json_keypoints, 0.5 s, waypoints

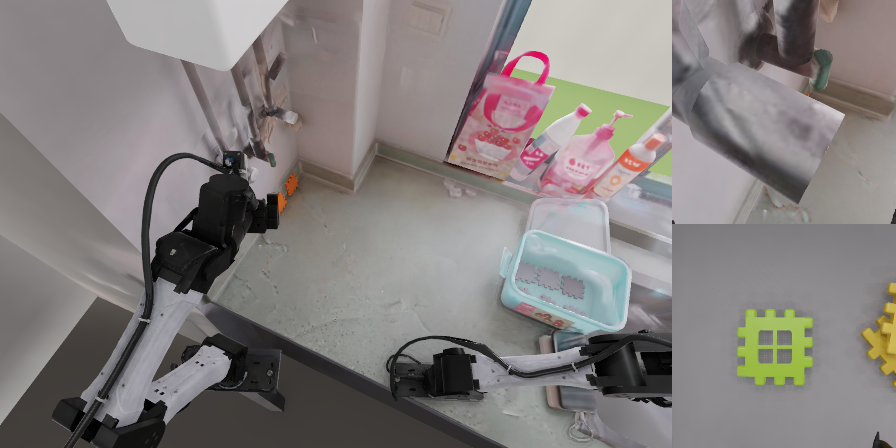R 72 -716 -111, 44 -16 -88, -39 -92 -2, 82. L 277 177 302, 84 0 -55, 0 -100 0, 92. Camera -139 -15 928, 50 2 -86, 4 -100 0
{"right": {"points": [20.0, -696.8, -5.2, 92.1, -669.1, -110.2, 52.8, -763.0, -112.6]}, "left": {"points": [176.4, 177.0, 368.2, 276.9, 121.5, 302.3, 276.8, 233.3, 302.7]}}

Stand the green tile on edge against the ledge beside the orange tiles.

{"right": {"points": [57.5, -710.3, -63.6, 131.9, -683.9, -167.6, 93.1, -779.0, -168.6]}, "left": {"points": [176.4, 177.0, 368.1, 276.9, 121.5, 302.3, 276.8, 233.3, 302.9]}}
